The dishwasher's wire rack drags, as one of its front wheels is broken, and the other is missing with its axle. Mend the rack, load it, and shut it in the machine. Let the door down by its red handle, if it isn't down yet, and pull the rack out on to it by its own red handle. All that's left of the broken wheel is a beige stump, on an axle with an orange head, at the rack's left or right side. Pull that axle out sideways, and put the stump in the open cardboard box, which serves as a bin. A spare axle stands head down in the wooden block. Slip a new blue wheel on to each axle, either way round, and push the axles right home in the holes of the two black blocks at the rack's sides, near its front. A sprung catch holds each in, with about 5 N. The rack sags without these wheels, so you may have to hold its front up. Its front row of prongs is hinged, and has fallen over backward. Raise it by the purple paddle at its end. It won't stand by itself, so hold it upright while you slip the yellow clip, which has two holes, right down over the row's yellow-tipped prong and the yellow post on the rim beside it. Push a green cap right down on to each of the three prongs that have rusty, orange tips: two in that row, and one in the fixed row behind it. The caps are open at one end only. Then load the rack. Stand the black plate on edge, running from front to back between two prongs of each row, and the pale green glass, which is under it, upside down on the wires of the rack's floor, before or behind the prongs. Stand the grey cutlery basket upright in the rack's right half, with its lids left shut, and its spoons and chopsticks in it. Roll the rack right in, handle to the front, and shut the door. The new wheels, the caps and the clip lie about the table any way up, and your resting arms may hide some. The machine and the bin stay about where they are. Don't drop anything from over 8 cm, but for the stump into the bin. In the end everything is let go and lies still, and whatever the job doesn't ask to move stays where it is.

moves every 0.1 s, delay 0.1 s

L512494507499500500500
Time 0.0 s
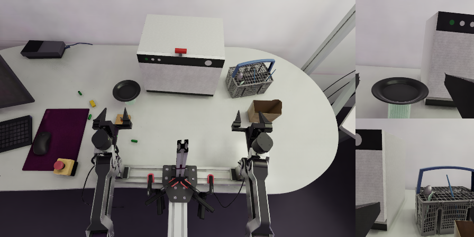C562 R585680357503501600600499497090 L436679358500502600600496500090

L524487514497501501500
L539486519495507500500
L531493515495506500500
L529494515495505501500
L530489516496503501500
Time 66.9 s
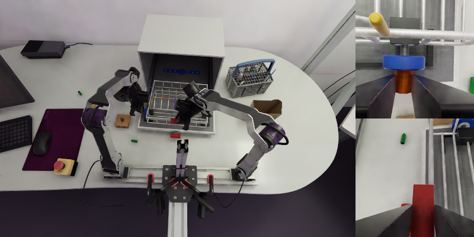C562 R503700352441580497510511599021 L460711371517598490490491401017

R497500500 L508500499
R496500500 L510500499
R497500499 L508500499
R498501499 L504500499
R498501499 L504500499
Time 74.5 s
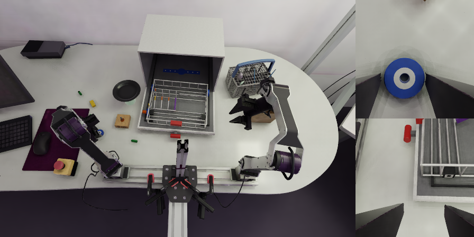C562 R565686350441581506510500600042 L401729349520597516563500422044

L501500501500500500461
L502500501500500500461
L502500501500500500461
L502487501
L502475501
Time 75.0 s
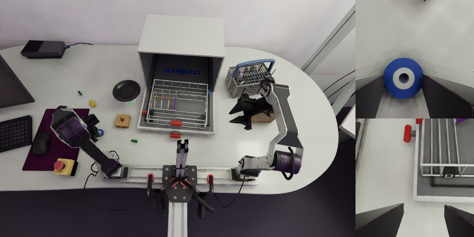C562 R565686350441581506510500600042 L402729349521597516563499422039

L510469507
L515468516
L525473519
L530478521
L528482519
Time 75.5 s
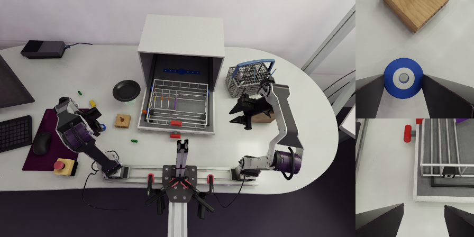C562 R565686350441581506510500600042 L409718353521597515564498423039

L529486519
L530489519
L529491518
L519493512
L515495510
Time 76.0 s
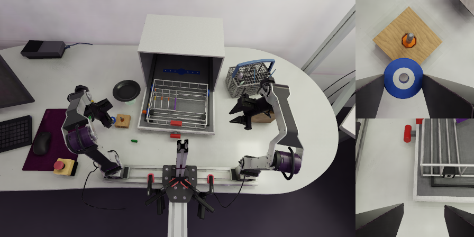C562 R565686350441581506510500600042 L421713361521597515563498423039

L515497510
L516497510
L513498509
L510498508
L509498506
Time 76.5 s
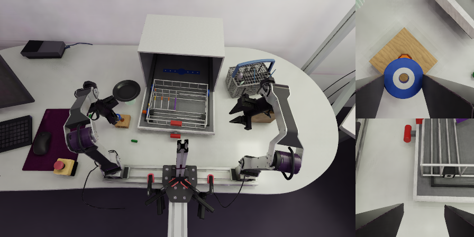C562 R565686350441581506510500600042 L427712365521597515563499422039

L509498506
L508498506
L508498506
L506499505
L504499503
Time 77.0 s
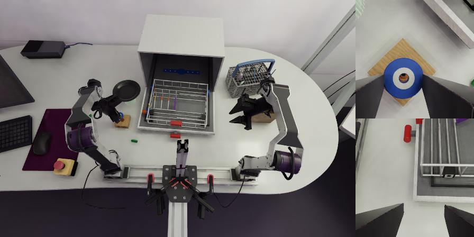C562 R565686350441581506510500600042 L430712366521597515563499422039

L502499502
L502499502
L502499502
L502499502
L501498501
L501498501
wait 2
L500502500
L498506499
L498505499500500499490
